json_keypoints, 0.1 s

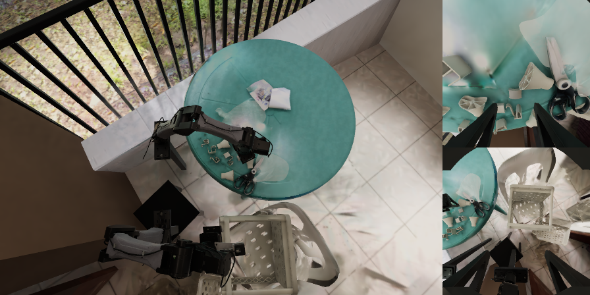R 274 -268 314, 44 3 -90, 3 -100 -2, 92. L 407 113 60, 2 1 -100, 39 -92 0, 60. Camera 279 -166 1180, 2 27 -96, 100 -7 0
{"right": {"points": [221.2, -271.8, 421.6, 272.9, -212.2, 315.2, 276.0, -324.1, 313.0]}, "left": {"points": [404.5, 111.6, 180.0, 422.7, 75.5, 60.1, 391.4, 149.5, 60.0]}}

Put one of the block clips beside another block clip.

{"left": {"points": [402.4, 111.2, 180.2, 417.3, 75.7, 59.9, 386.5, 148.7, 60.6]}}
